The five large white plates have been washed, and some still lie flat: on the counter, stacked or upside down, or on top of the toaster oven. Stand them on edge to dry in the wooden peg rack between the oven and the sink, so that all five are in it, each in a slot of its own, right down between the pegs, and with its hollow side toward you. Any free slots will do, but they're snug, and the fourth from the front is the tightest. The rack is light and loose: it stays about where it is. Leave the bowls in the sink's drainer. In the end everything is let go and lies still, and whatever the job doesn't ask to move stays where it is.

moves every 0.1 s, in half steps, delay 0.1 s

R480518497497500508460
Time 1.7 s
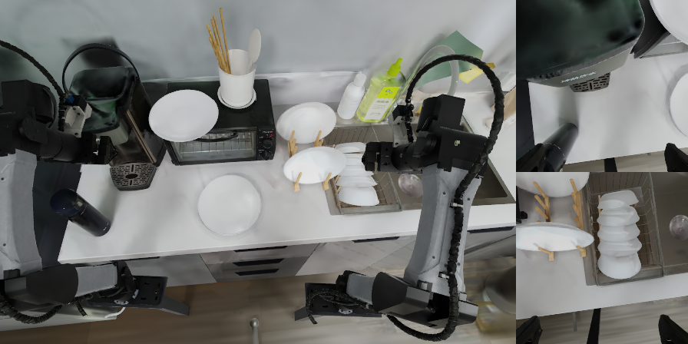C559 R583639341500587550600501497093 L406641342503588547600497499093

R460536497497502517460
R439554493494504525460
R426554492497504531468
R428544493500506534478
R428542496500508534494
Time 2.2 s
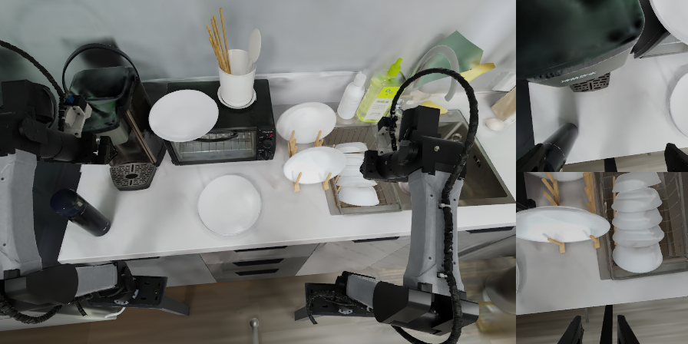C559 R575650339492589544599511497026 L406641342503588547600497499093

R425542496499508535500
R421546495497506537500
R438530497500506531500
R438530497500506531500
R435532497499506533500
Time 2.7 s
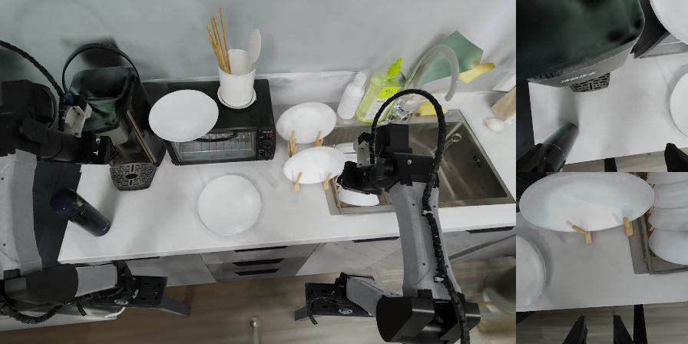C559 R563661337477589540596528493023 L406641342503588547600497499093

R424544492494506537500
R439530493497504531500
R438528495497506531500
R434528496499506533500
R422540490494504537500
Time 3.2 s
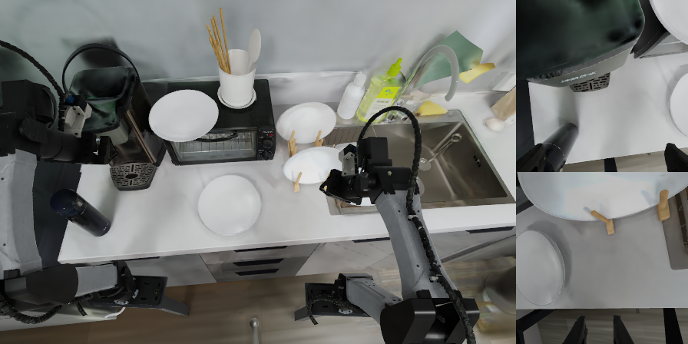C559 R552671335464586537590542489023 L406641342503588547600497499093

R439530493494504531500
R438526495496504533500
R432528495497504534500
R422538488494504537500
R439526493497504531500
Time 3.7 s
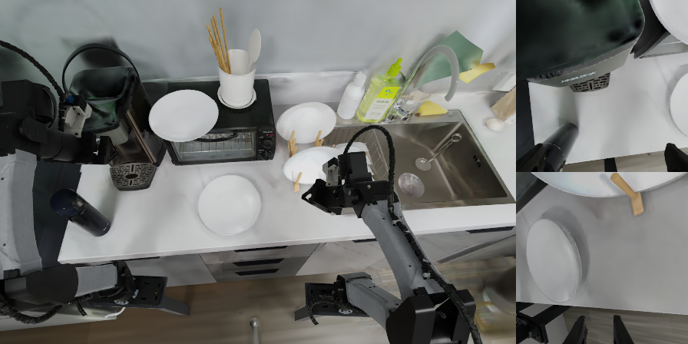C559 R541681332451581532581556484023 L406641342503588547600497499093

R441518497497504531500
R442514502499504533500
R441518495497502531500
R448518493496502527500
R458508500497502523500
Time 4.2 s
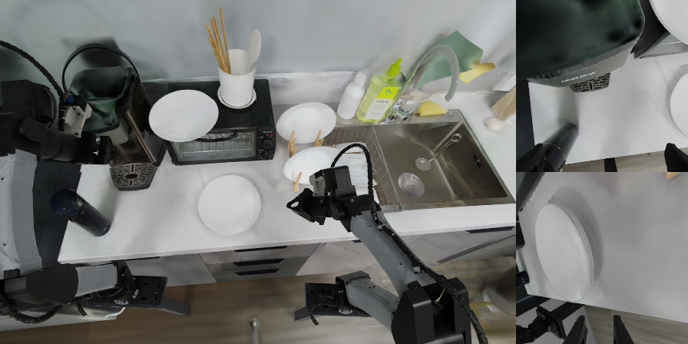C559 R531690329440574530572567479023 L406641342503588547600497499093

R465504502497500520500
R469504500497500517500
R470508496496498516500
R473508493497498514500
R476508493496498513500
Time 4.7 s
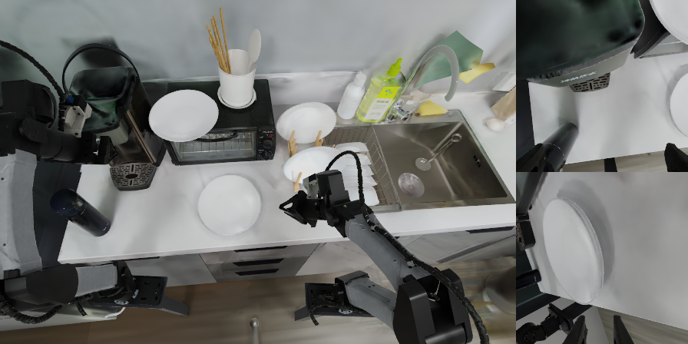C559 R526692330434569530566572477023 L406641342503588547600497499093

R476506493496498513500
R476506493496498513500
R479506493496498510500
R484502493499498507500
R489498494500498506500
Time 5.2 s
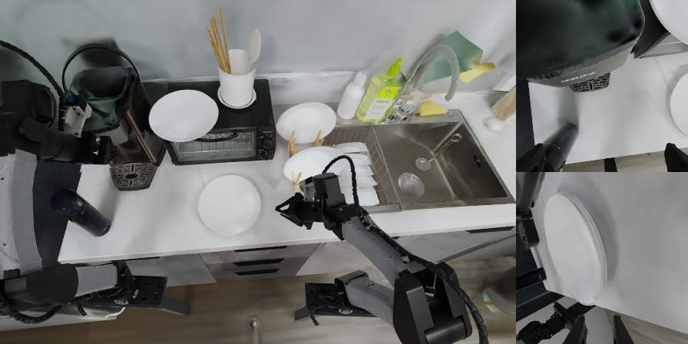C559 R523694329431567529562575476023 L406641342503588547600497499093

R491498494
R493498493
R493498493
R494498494
R496498496
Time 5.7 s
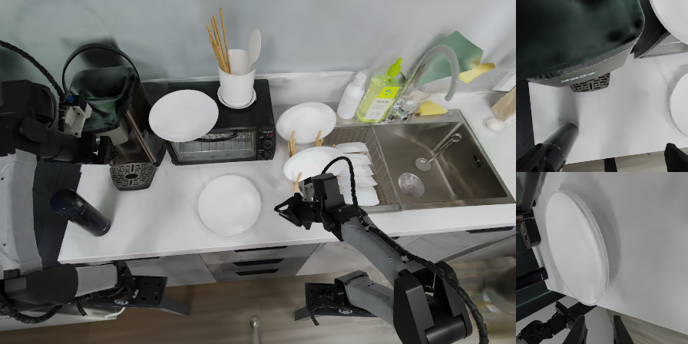C559 R522694329430566528561575476023 L406641342503588547600497499093

R497498497
hold
hold
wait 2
R472498511500500500507
R444498520500500500507
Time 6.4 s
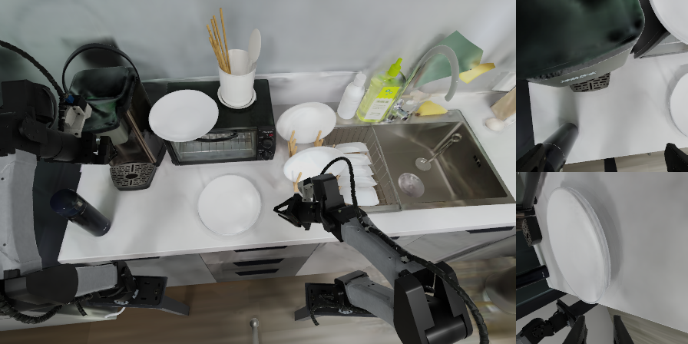C559 R522694328429565528560576476024 L406641342503588547600497499093

R449498523499502499505
R446492543501506499500
R438482557507510499500
R424484560507508499500
R418486557507510499500
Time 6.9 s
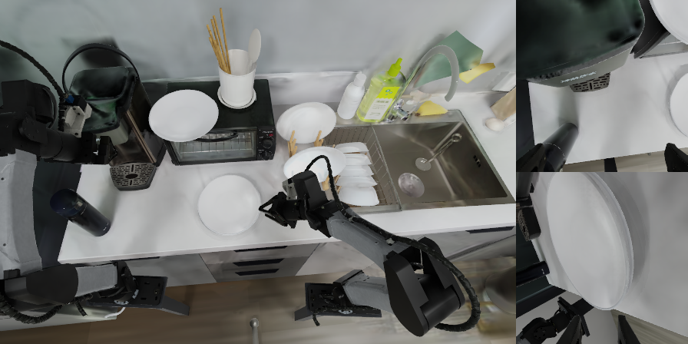C559 R509695329428566522562575476030 L406641342503588547600497499093

R421488560507512499500
R421488560506512500500
R420488561506512500500
R420488561506512500500
R421490557507510499500
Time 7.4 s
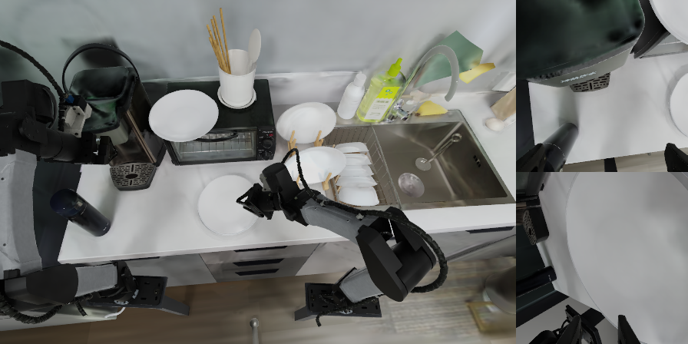C559 R492694335428566522561575476030 L406641342503588547600497499093

R420492555507510499500
R420496555504510499500
R421498554504510499500
R421500554504508499500
R421504551504508499500
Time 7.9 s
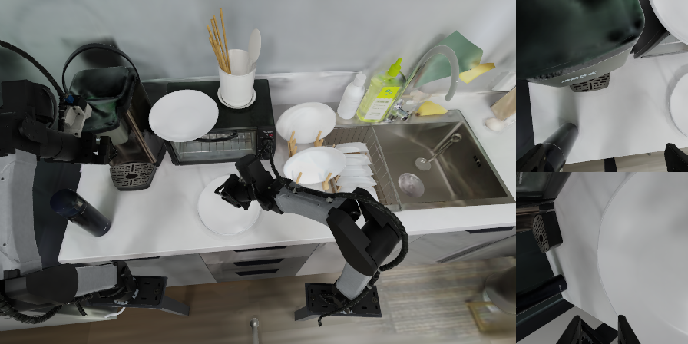C559 R475693342428565523561576477030 L406641342503588547600497499093

R422508550504508496500
R425520547503508494500
R427530546501508493500
R452532537499510493500
R470542530499510493500
